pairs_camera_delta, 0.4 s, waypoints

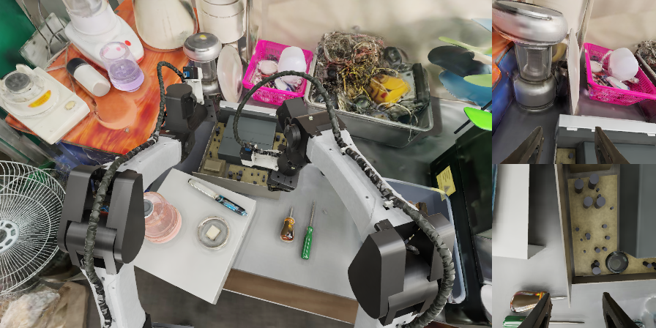R 74 41 657, -26 43 86, 27 -82 50, 51. L -105 -198 738, 28 -63 73, 95 8 -30, 51. Camera 699, 1 -51 -86

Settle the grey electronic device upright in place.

R: position x=-2 y=+11 z=+14 rotation rx=-0.5 ry=+0.6 rz=-3.7 grip=+1 | L: position x=+13 y=-12 z=+21 rotation rx=+0.9 ry=+0.8 rz=-1.1 grip=+1
